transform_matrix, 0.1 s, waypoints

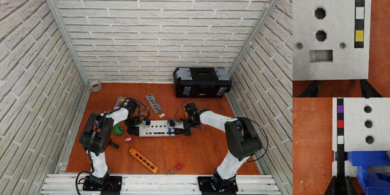R 284 -119 35, -3 52 -85, 100 2 -2, 16. L 303 133 23, -1 -33 -94, -100 -2 2, 64. Camera -118 80 895, 62 0 -78, 0 -100 1
right matrix: -0.013 1.000 -0.026 0.284 0.851 0.025 0.525 -0.119 0.525 -0.016 -0.851 0.035; gripper: 0.016
left matrix: 0.027 -1.000 -0.014 0.303 -0.942 -0.020 -0.334 0.133 0.334 0.022 -0.942 0.023; gripper: 0.064

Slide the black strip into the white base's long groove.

right matrix: -0.014 1.000 -0.028 0.283 0.845 0.027 0.535 -0.118 0.535 -0.016 -0.845 0.036; gripper: 0.048
